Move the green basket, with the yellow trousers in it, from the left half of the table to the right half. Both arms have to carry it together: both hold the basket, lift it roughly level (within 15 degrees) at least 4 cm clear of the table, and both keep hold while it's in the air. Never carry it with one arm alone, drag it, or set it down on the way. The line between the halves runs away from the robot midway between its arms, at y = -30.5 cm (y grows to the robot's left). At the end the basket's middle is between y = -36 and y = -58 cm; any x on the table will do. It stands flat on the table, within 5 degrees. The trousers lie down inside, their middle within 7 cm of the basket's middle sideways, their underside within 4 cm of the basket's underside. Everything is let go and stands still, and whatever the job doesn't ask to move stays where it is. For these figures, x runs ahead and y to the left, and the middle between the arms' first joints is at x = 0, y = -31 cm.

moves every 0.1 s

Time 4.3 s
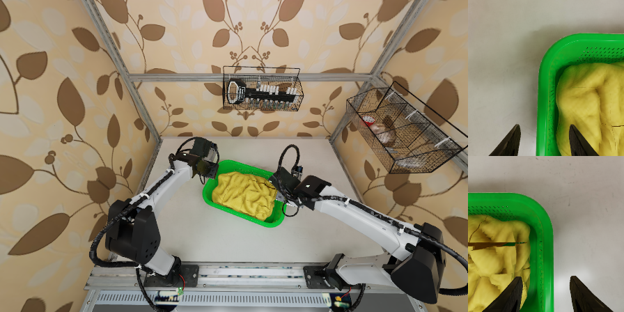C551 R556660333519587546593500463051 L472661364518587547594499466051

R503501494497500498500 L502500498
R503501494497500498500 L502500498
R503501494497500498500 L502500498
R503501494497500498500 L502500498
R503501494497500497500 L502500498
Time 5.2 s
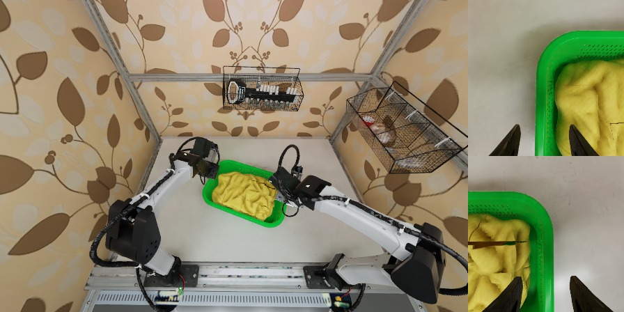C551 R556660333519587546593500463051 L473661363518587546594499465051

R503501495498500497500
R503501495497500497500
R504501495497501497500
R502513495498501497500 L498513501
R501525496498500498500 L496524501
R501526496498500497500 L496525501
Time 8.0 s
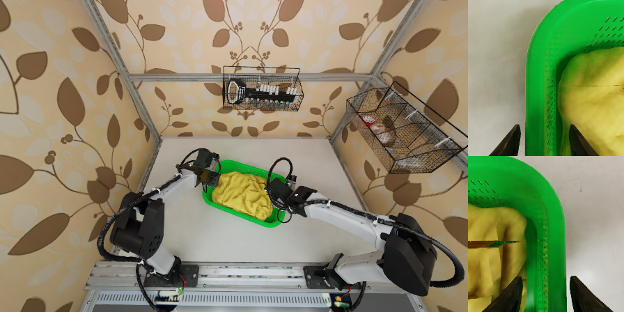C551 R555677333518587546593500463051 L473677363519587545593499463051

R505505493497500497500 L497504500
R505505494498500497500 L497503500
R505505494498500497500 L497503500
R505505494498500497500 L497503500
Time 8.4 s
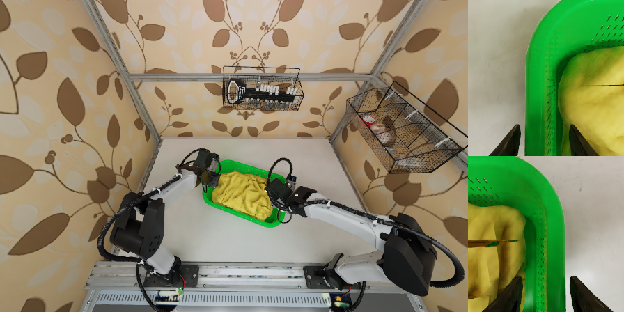C551 R555677333518587545593499463051 L473677363519587546593499463051

R504504495498501498500 L497503500
R504503495498501498500 L497503500
R504503495498501498500 L497503500
R504503495498500497500 L497502499
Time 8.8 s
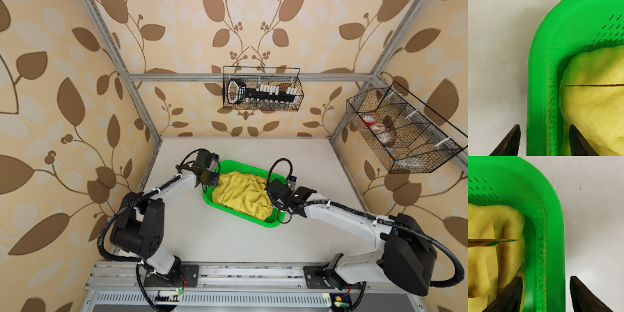C551 R555677333518587545593500463051 L473678363519587546593499464051

R504503495498500497500 L498501499
R504503496498500497500
R505503496498500497500
R505503496498500497500
R505503496498500497500
R505503496498500497500
R505503496498500497460 L500500499500499500460
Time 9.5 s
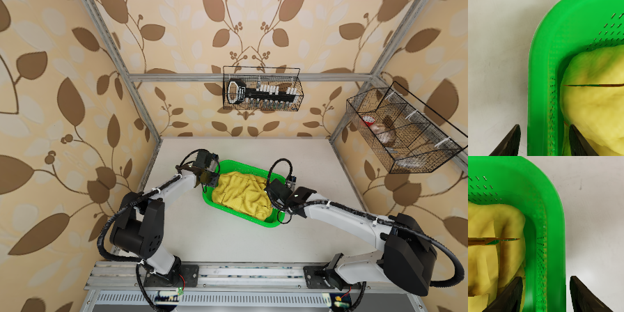C551 R555677333519587545593499463042 L473678363519587545593499464042

R505503496498500498460 L500500499500499500460
R504502497498501498468 L500500500500499500467
R500502499499500500479 L502499499500500500479
R500502499499499499480 L503499499500501500479
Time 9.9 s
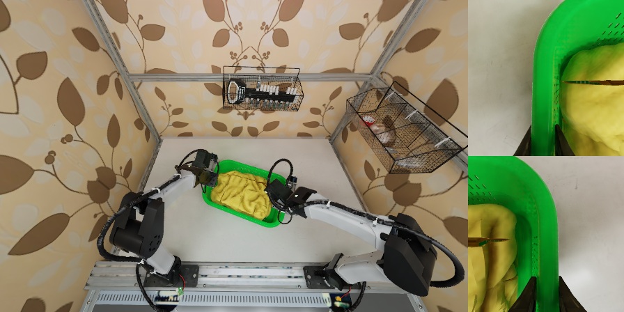C551 R556677332520587544593498462021 L472678363518587546594498465021

R500502499499499499480 L503499499500501500479
R500502499 L503499499
R500502499 L504499499
R500502499 L504499499
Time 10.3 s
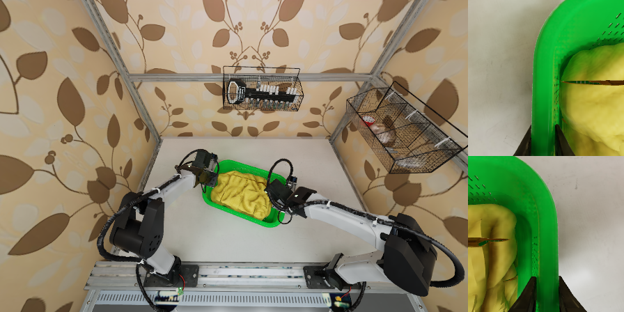C551 R556677332520587544592498462021 L472678363518587546594498465021

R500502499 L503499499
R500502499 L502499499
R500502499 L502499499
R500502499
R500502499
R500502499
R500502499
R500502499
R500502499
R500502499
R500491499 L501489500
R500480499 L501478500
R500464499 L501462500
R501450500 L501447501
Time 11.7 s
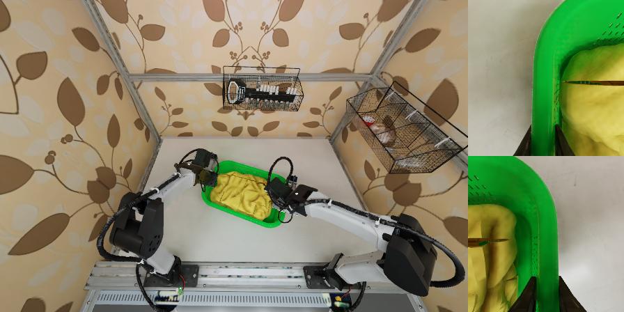C551 R556674331520589541592497462021 L471676362518589542594497466021

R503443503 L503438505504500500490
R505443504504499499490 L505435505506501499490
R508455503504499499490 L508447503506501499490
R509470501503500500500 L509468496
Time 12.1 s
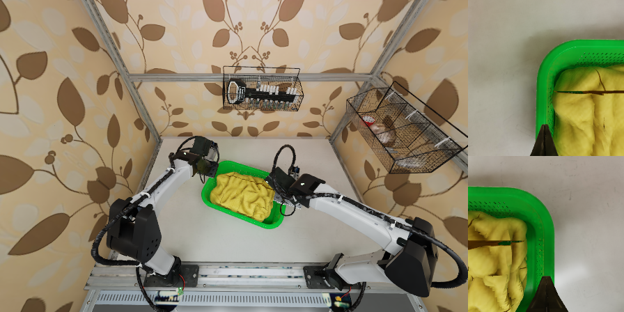C551 R555662332521589541593495464000 L473659365519586547593499464000

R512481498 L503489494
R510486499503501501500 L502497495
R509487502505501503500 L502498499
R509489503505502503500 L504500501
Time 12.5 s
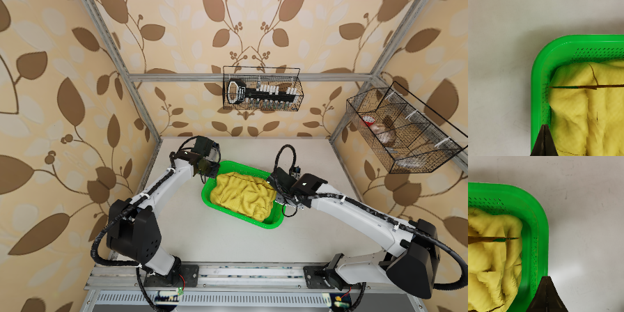C551 R557661331522589540593493465000 L475659363519588544593499463000

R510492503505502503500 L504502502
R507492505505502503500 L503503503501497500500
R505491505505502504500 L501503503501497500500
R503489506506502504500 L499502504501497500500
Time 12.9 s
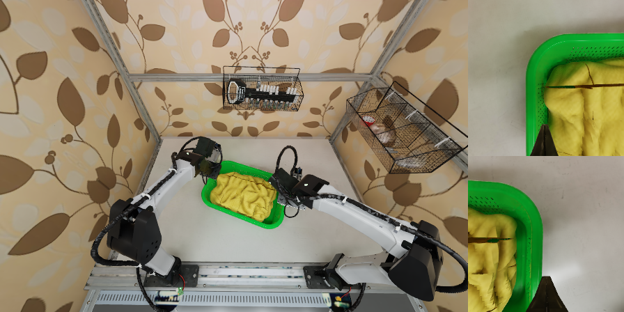C551 R558662331523589540593492465000 L476660362519588544592499462000

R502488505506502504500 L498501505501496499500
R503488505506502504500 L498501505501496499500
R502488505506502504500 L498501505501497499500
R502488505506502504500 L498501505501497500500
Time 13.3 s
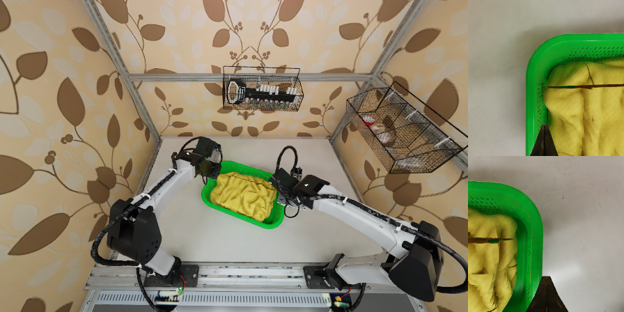C551 R558662331522589540594492465000 L476660362519588544593499463000

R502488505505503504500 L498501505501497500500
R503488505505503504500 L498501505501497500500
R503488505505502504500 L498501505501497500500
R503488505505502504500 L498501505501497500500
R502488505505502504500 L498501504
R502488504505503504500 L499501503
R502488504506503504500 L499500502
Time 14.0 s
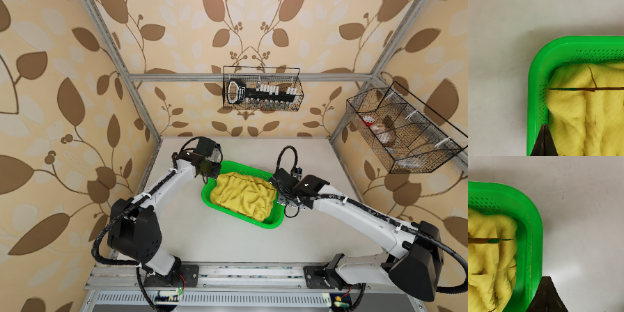C551 R559662331522589540594492466000 L476660363518587545593499464000

R502488504506503504500
R502488504505503504500
R502488504505502504500
R498488504505502504540 L495500500500499499540
R494488503505502504540 L491500499500499499540
R492489502505503504536 L489502497500500499537
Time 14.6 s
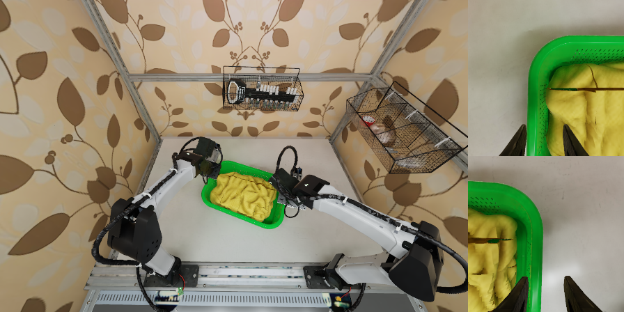C551 R558662331522589540594492466041 L475661363518588545594499465041

R490491502505503504512 L487502497500500499512
R491497503505503504507 L488504497501501499507
R493504504505503503500 L491505498503501499500
R496515505505504503500 L496513499503502498500
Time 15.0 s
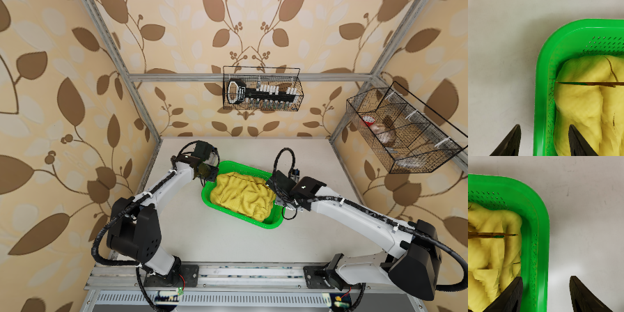C551 R556664330521589540594493466050 L472667361516589543594500466050

R498523505505504503500 L498515500504502498500
R498518507505504503500 L499509503504502498500
R496513509506503504500 L500507505505501497500
R494508511507503505500 L501505506505501497500
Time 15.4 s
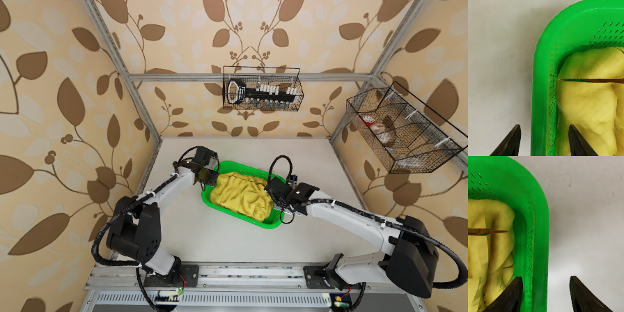C551 R556673329522589539594492466050 L471673361516589543594500466050

R496508509507503505500 L500508504503501498500
R497507509506503504500 L500507503502501498500
R497503509506503504500 L500504504502501498500
R496501509506503503500 L500506503
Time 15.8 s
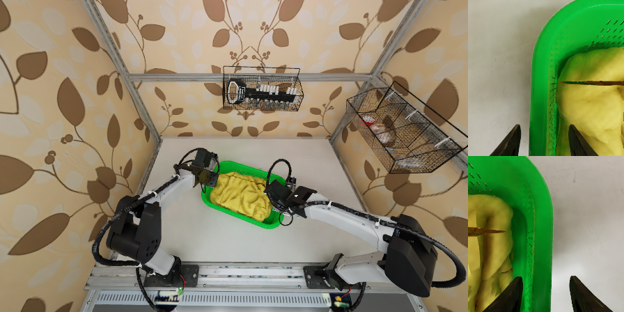C551 R556677329521589540594493466050 L471675361517588545594500466050

R497501508505503503500 L499508502
R498503507505503503500 L499509501
R499503506505503503500 L499510501
R499503507505503503500 L499509501
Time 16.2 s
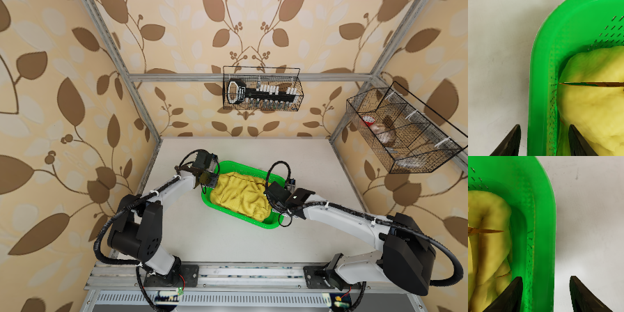C551 R556679329521589540594493466050 L472677362517587546594500466050

R498499507505503503500 L499507501
R498496508505503503500 L499504500
R498494507505503503500 L499503500
R499494507504503502500 L499503499
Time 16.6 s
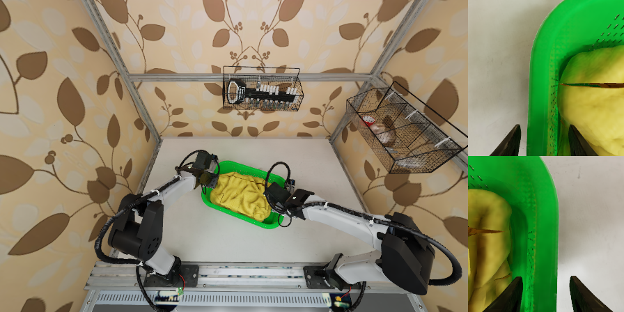C551 R556680329521589541594494466050 L472678362517587546594500466050

R499494506504503502500 L499503499
R499494506504503502500 L499503499
R499494506504503502500 L499502499
R499493506504503502500 L499502499
R499493506505503502500 L499502499
R499493506505503502500 L499502499
R499493506505503503500 L499502499
R499493506504503503500
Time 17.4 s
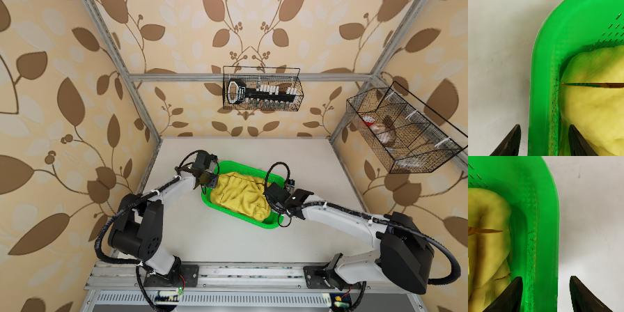C551 R556681329521589541594493466050 L471678362517587546594499466050

R499493506504503503500
R499493506504503503500
R499493506504503503500
R499493506504503502500
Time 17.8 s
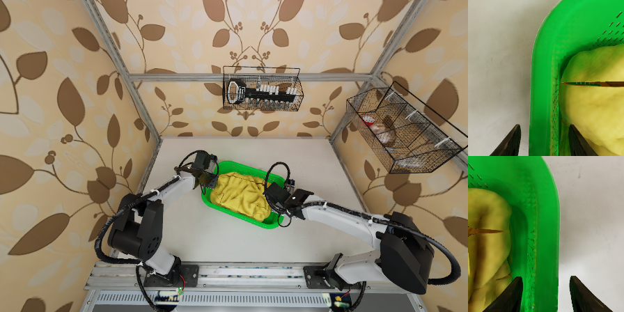C551 R556681329521589541594494466050 L471679362518587546594499465050

R499493506504503502500
R499494505504503502500
R500494505504502502500
R500494505503502502460 L501500500500500500460
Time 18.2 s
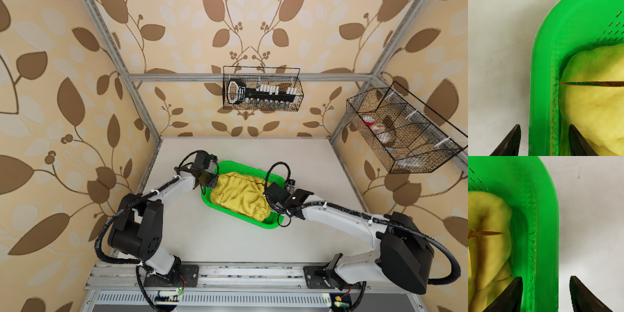C551 R556680330521589542593495465041 L471679362518587545594499465041

R500494505503502501460 L500500500500500500460
R500494504503501501467 L500500500500500500467
R502495502502500499477 L500500500500500501479
R502495503502499499477 L500500500501500502479
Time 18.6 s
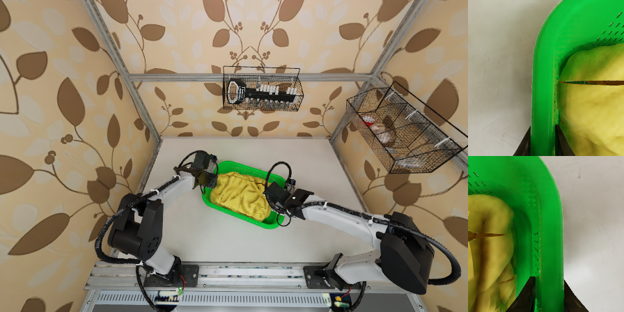C551 R555680330520589542592498462023 L471679362520587545594496465021

R502495503502499499477 L500500500501500502479
R502495503
R502495503
R502495503
R502495503
R502495502
R501495502 L498500501
R501495502 L498500501
R502495502 L498500501
R502495502 L498500501
R502495502 L498500501
R501495502 L498500501
R501495502 L498500501
R501496502 L498500501
R502496502 L498500501
R502489502 L498493501
R502482502 L498487501
R501470502 L498476501
R501460502 L498464501
R501451503 L497451503502501503490
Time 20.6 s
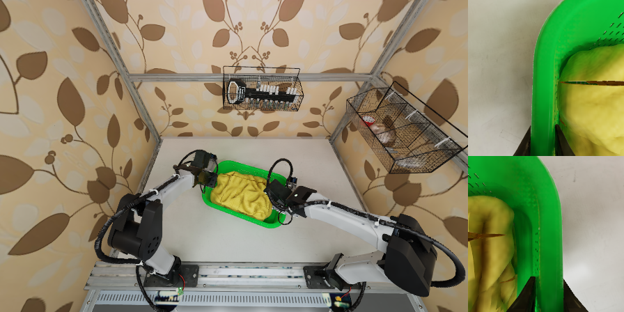C551 R556675330521589541592496462023 L472676361521588543594494466021

R500445504503499499490 L496443503503501504490
R500448504503499500490 L495443501504500504490
R501453503503498499490 L496447499504500505490
R503467502503498500490 L499460499504500505490
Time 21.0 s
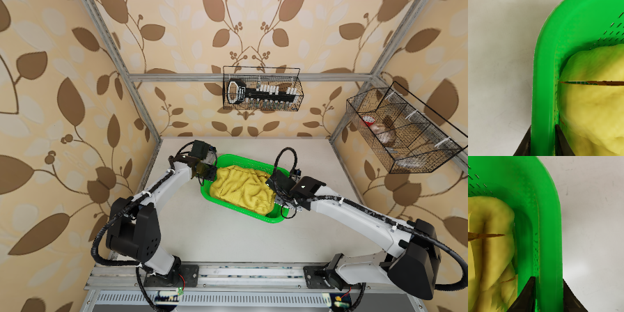C551 R556663330521589541592496461022 L472665362522588542594493466021

R506478502503498500490 L502469499504500505490
R507488502503498499490 L503479498504500505490
R507495502502498499490 L503484498504500505490
R505499502502498499490 L502486500505500505490
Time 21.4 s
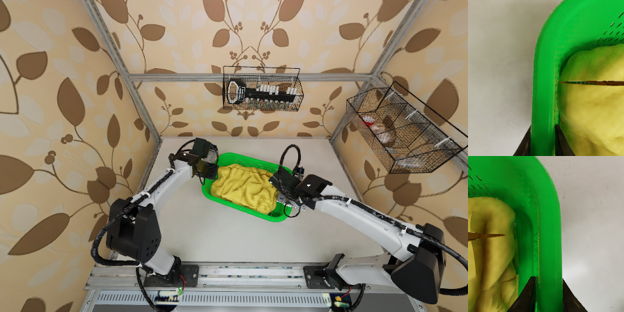C551 R558660330520589541592497461022 L474663362522588542594492466021

R505502503503498499490 L501488500505500506490
R505503503503498499490 L502489501505500505490
R504501503502498498490 L501489501505500505490
R503499503502498497490 L500489501505500504490
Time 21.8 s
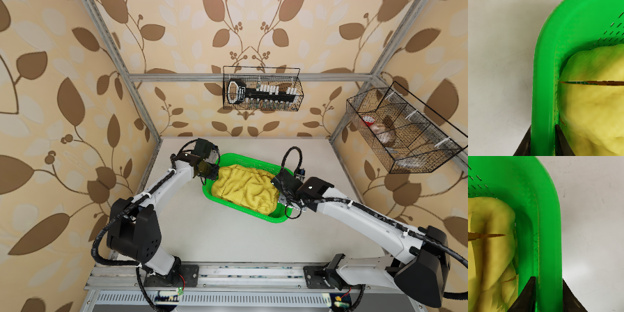C551 R558662330519589542592499462022 L475663362521588542594494466021

R502497503502498497490 L499488501504500504490
R503497503502499497490 L499488502505500504490
R503497504502499497490 L499488502505500504490
R503497504502499497490 L499488502505501504490
R502497504502499497490 L499488502505501504490
R502497503502499497490 L499488502505501504490
R502497503502499497490 L499488502505500504490
R503497504502499497490 L499488502505501504490
R503497504502499497490 L499488502505501504490
R502497503502499497490 L499488502505500504490
R502497503502498497490 L499488502505500504490
R513497503502499497490 L510488502505501504490
R524497503502499497490 L520488502505500504490
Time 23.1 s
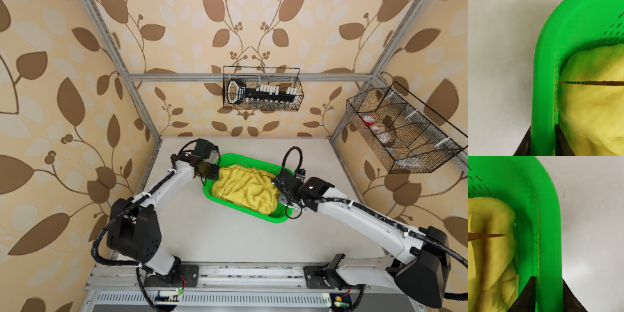C551 R559662330518589541592499462022 L476663361521588542594494466021

R536497503502498497490 L534488502505500504490
R544496503502498497490 L543487504505501504490
R540496504503498497490 L539487506505501504490
R539498505502498497490 L537488505505501504490
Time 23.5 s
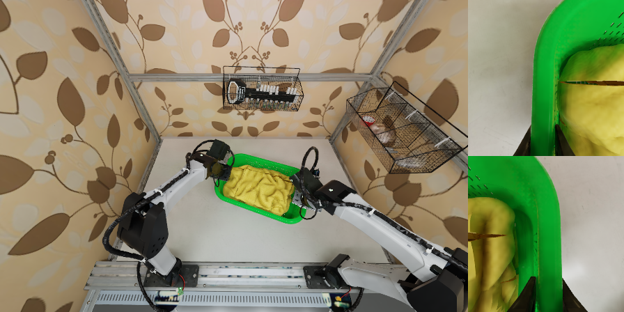C551 R573662329519589541592498461022 L489663361521588542594493466021

R538499506502497498490 L536489504505500504490
R535500506502497498490 L533490504504500505490
R533509505502497498490 L532499504504500505490
R530518505502497498490 L528508503505500505490
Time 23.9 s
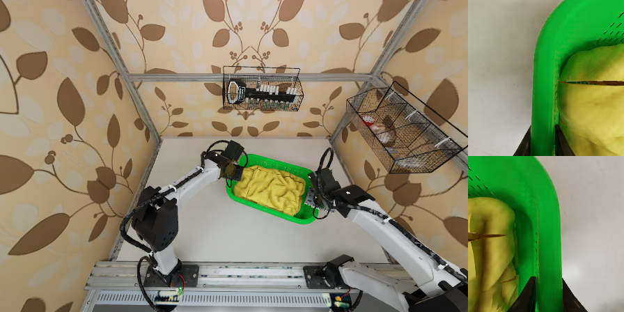C551 R585664329519589541592499460022 L501665361521588542594494465021

R524520506502496498490 L522511503505500505490
R515523508503496498490 L513516505505500504490
R508522510504496497490 L506516507506500503490
R504522510504497497490 L501516507506500503490
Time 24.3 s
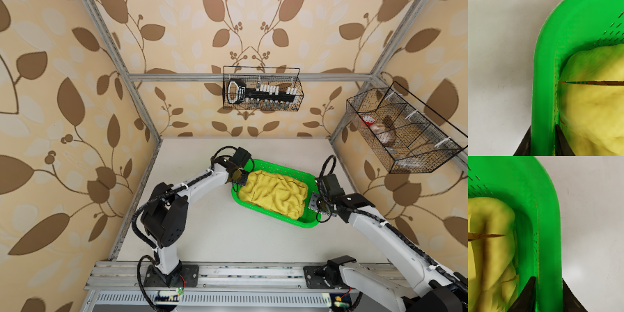C551 R589673328517590540592500461022 L506673360520589541594495466021

R503515509504497497490 L501511507506500503490
R503511510504497496490 L501507508506500502490
R502509511504497496490 L500505509506500503490
R502509511503497496490 L499505508506500503490
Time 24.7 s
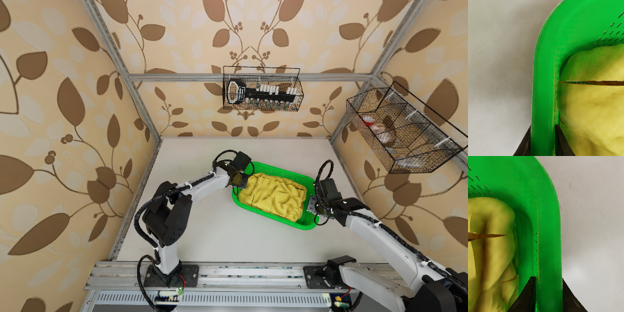C551 R590678328517590541592500461022 L506678360520589542594495466021

R502508510503497496490 L499505508505500503490
R503508508502498497490 L499505507505500503490
R502509505501498497490 L499507505503501503490
R502510504500498497490 L499510503502501503490
